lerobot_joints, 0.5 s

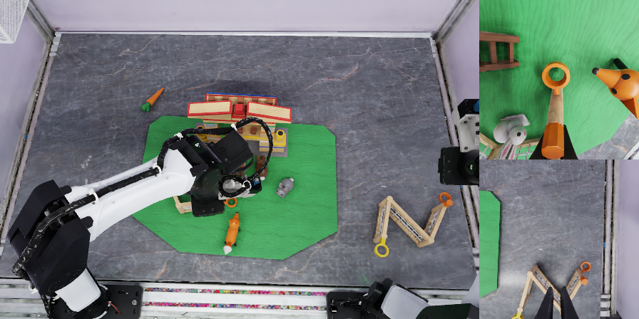R joints -28 75 73 -67 -11 -27, 268 -410 197, 41 0 -91, 1 -100 0, 9. L joints -49 104 76 -62 -2 32, 220 63 62, 0 2 -100, -98 -18 -1, 8. Camera -1 -28 863, 38 3 -93, 3 -100 -2
{"right_j1.pos": -28.3, "right_j2.pos": 75.0, "right_j3.pos": 73.4, "right_j4.pos": -66.9, "right_j5.pos": -10.8, "right_j6.pos": -27.3, "right_grip.pos": 9, "left_j1.pos": -48.6, "left_j2.pos": 104.4, "left_j3.pos": 75.7, "left_j4.pos": -61.7, "left_j5.pos": -1.6, "left_j6.pos": 31.8, "left_grip.pos": 8}

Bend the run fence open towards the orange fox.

{"right_j1.pos": -28.3, "right_j2.pos": 75.0, "right_j3.pos": 73.4, "right_j4.pos": -66.9, "right_j5.pos": -10.8, "right_j6.pos": -27.3, "right_grip.pos": 10, "left_j1.pos": -48.8, "left_j2.pos": 104.0, "left_j3.pos": 75.9, "left_j4.pos": -60.5, "left_j5.pos": -0.1, "left_j6.pos": 30.6, "left_grip.pos": 0}
